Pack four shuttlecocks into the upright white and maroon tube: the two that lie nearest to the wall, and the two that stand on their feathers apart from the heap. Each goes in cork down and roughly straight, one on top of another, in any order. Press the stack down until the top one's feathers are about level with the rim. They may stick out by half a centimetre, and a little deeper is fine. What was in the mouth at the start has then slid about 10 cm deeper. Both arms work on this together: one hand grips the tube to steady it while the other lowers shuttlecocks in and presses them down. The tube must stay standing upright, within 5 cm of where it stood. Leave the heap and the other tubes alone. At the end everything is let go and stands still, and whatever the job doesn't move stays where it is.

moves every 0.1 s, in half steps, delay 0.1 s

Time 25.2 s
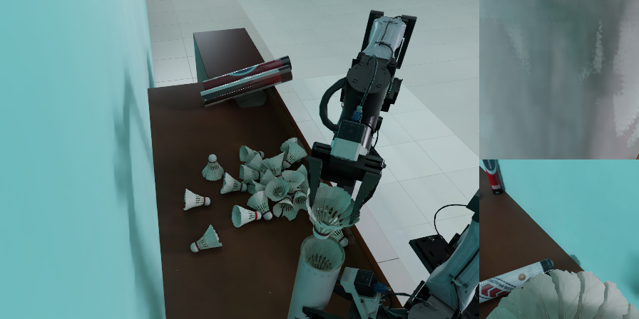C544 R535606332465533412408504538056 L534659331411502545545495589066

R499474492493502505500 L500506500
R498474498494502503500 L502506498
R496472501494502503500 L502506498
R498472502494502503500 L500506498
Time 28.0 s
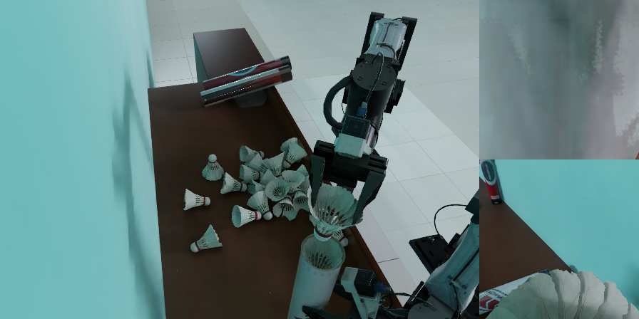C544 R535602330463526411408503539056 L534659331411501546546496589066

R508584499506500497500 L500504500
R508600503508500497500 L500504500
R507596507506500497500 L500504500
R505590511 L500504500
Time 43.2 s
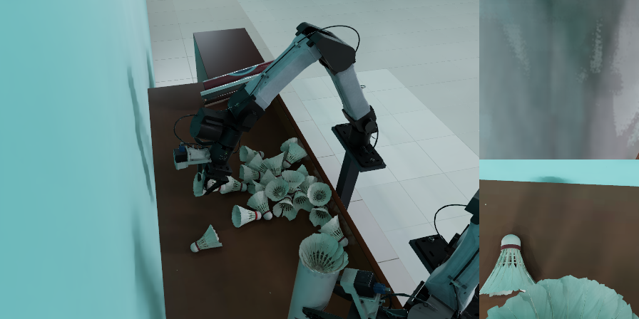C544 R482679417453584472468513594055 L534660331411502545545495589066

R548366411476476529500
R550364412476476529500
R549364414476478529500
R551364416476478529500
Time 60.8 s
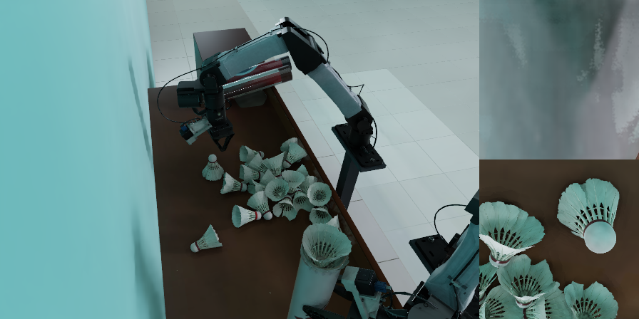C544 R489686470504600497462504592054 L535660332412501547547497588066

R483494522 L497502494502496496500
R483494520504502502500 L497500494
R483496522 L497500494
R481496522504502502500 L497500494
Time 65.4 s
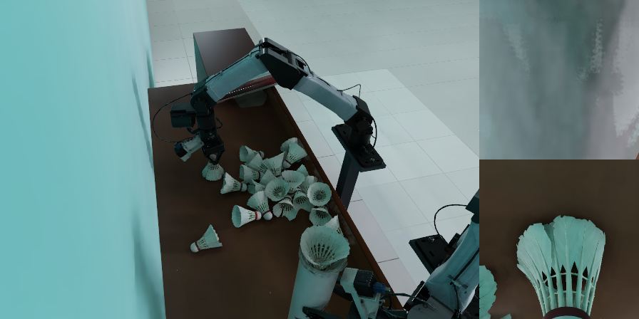C544 R483705474506600500463502593037 L534660331411502546546495589066

R496500499500500502492
R494500499500500502492
R496502499500500502492
R494500499500500502492
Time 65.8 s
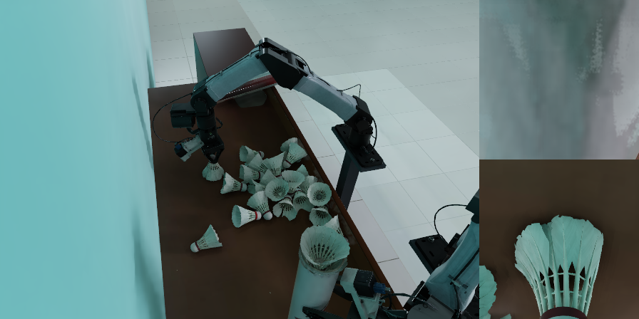C544 R483705474506600500463502593025 L534660331411502546546495589066

R496500499500500502492
R494500499500500502495
R496500499500500502495
R492486499497500508506
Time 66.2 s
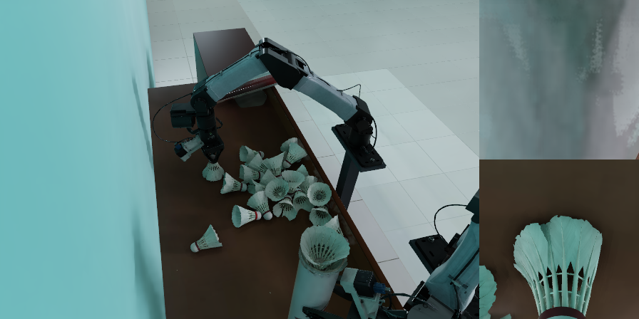C544 R483705474506600500463502593025 L534660331411502546546495589066

R488470496495500511500
R483446494489500525500
R475422493483500538500
R471422488478500548500
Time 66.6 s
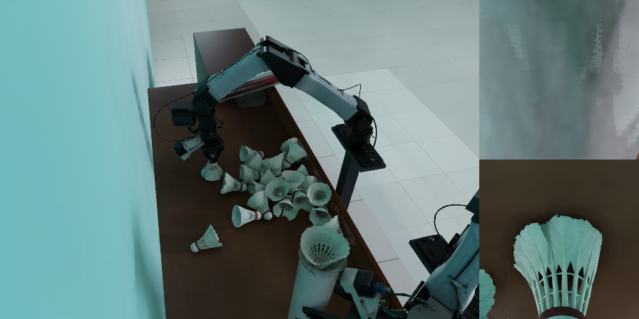C544 R481704474498600498463501593025 L534660331411502546546495589066

R472432484476500549500
R478456479474498547500
R487474476472496545500
R491480477472496543500
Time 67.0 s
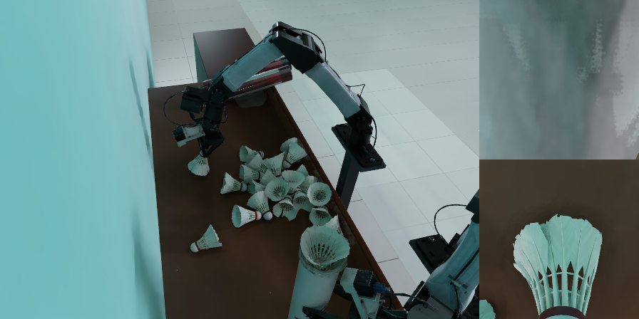C544 R475701473469594488463499593025 L534660331411502546546495589066

R489474476472496545500
R485468476472496547500
R485466476472496545500
R487470476470498543500
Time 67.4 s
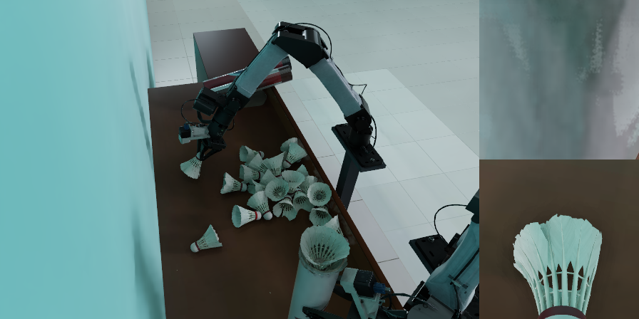C544 R471703472445581478462499592025 L534660331411502546546495589066

R489474476470498543500
R497496477474498531500
R508526481478498517500
R526558487485498494500
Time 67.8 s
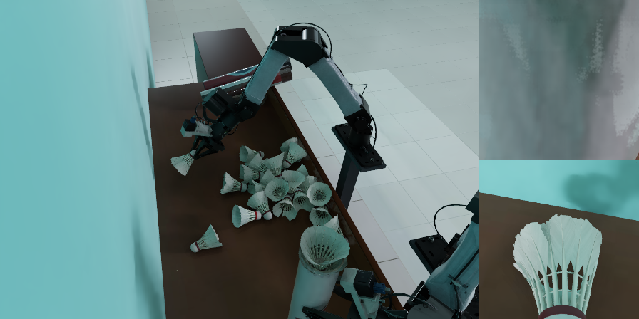C544 R466701470427562471461497592025 L534660331411502546546495589066

R541574493493500479500
R542558501502500468500
R539544509509500463500
R541542511516500456500
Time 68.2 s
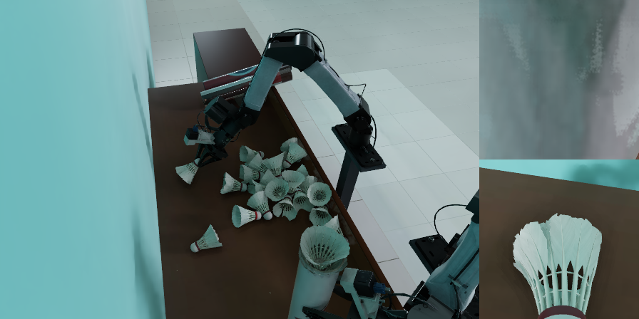C544 R469708470436570469461504592025 L534660331411502546546495589066

R551554513523500448500
R555562515527502445500
R552568517531502446500
R551574515533502446500
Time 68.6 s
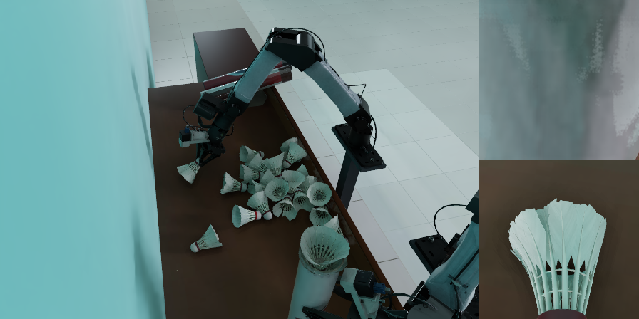C544 R471708471451583473461507592025 L534660331411502546546495589066

R552580517533502444500
R554584517528502451500
R554584517525502459500
R554582517520502468500
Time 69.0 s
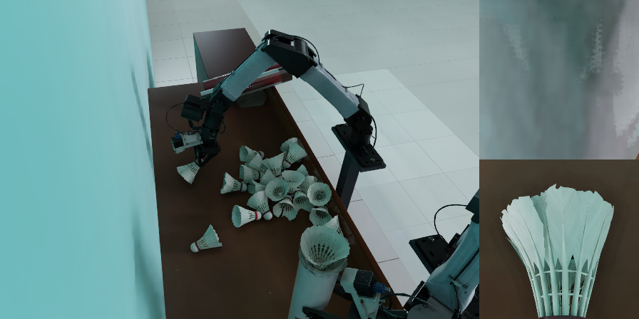C544 R472709471470594482462506592025 L534660331411502546546495589066

R553580515517502474500
R553578513515500478500
R549576510513500479500
R549574510513500479540
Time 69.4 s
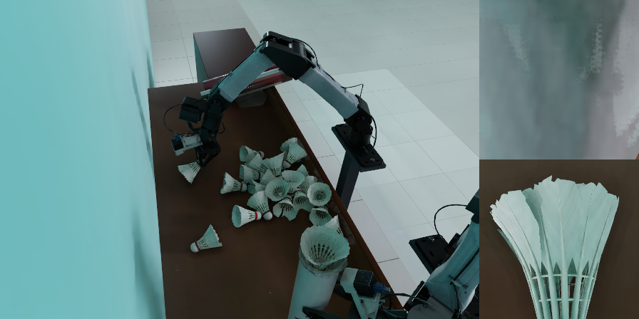C544 R473709472472595484462505592025 L534660331411502546546495589066

R549574510513502479540
R540550503508500485529
R514510498505498495510
R507500493502498498505
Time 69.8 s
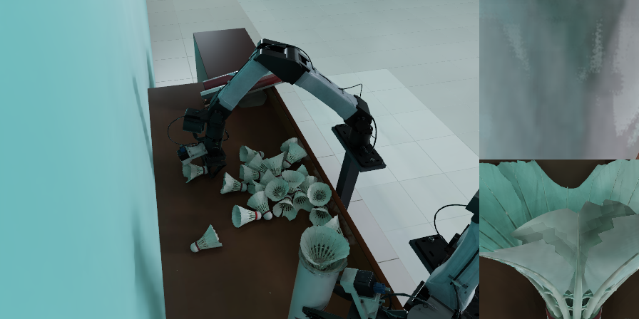C544 R478719474481598490464503593073 L534660331411502546546495589066

R505500493
R503498490
R503498490
R498498488500498498500
R490498485502498496500
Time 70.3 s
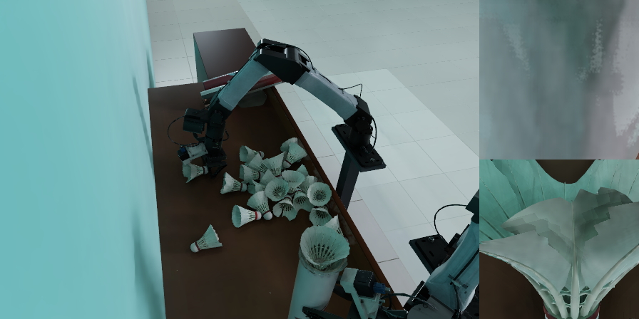C544 R479719474482598490464503593074 L534660331411502546546495589066

R473496478505498493500
R459496475505498491500
R462496479505500495500
R466498484504502497500
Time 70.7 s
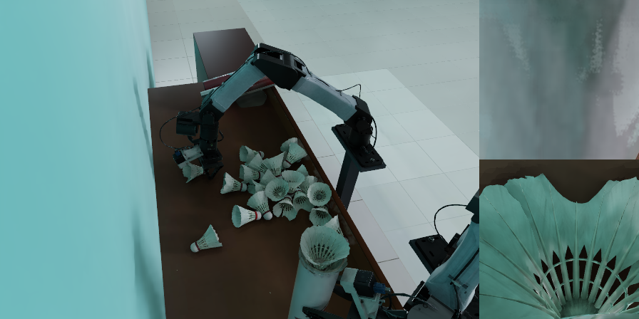C544 R475718472488599492461503592074 L534660331411502546546495589066

R473498487505504495500
R474500485505504495500
R476500483502502496500
R478498483502502498500
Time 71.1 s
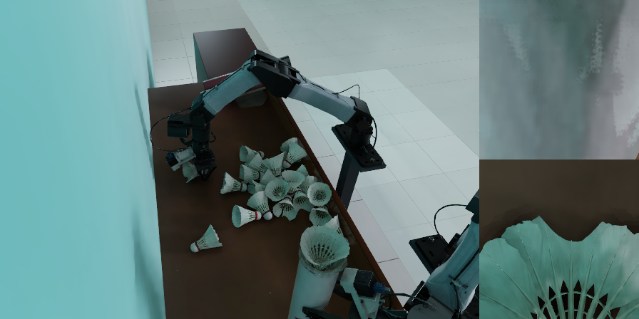C544 R471718471493600494462503592074 L534660331411502546546495589066

R480498485502502496500
R480498485
R480500485502502498500
R488500486
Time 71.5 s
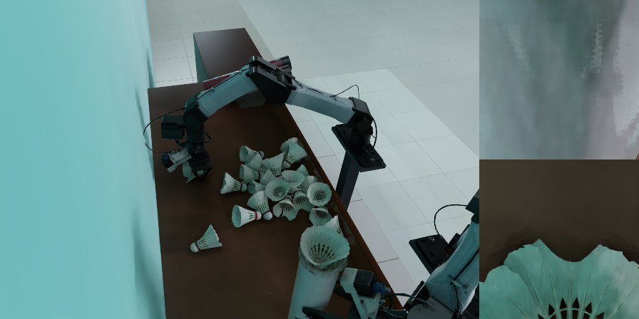C544 R469718470496600495462503592074 L534660331411502546546495589066

R491500489
R495500489
R497500492
R497500492
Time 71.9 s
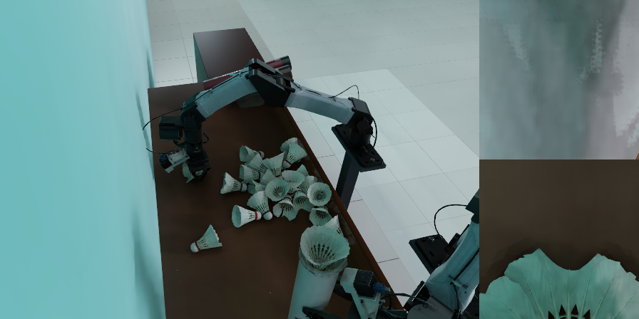C544 R468718470495600495462502592074 L534660331411502546546495589066

R499500490
R497500490
R497500490
R497500490
R497500490
R497500490
R497500490
R497500490
R497500490
R499500492
R499502494
R500502498
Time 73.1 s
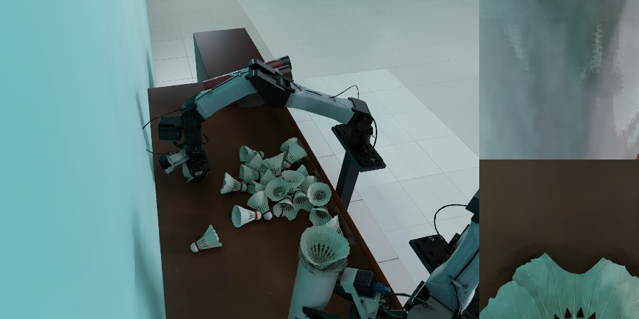C544 R468718468495600496462502593074 L534660331411502546546495589066

hold
hold
R494500503499502506500
R489500505496502512500
R496500503497500508495
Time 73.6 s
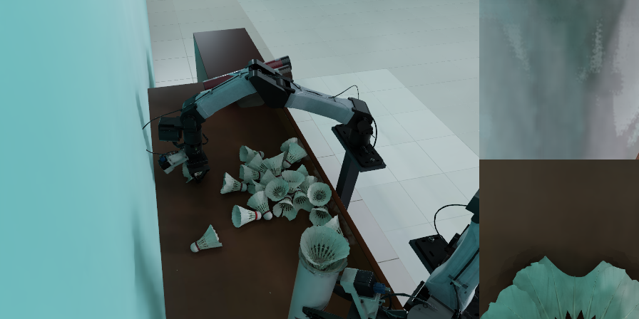C544 R466719468492600496463501593074 L534660331411502546546495589066

R505492505496500501495
R498480504498500504492
R498480502498500504492
R498480502498500504492
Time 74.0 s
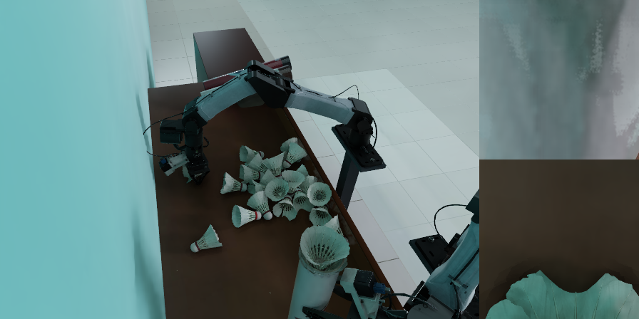C544 R467720468493600495463502593063 L534660331411502546546495589066

R498480502498500504492
R498480502498500504492
R498480502498500504492
R498482502498500504492
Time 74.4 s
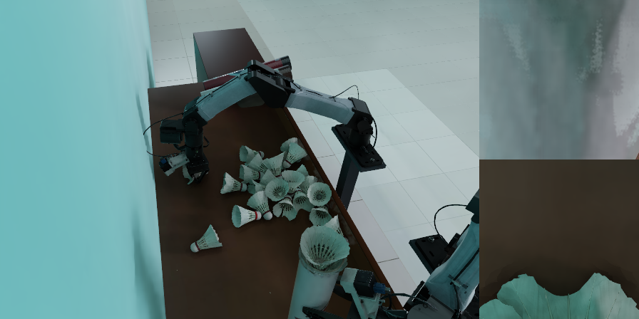C544 R467720468493600495463502593054 L534660331411502546546495589066

R496482501498500504495
R492482503498500504495
R492470503498500504506
R492458503
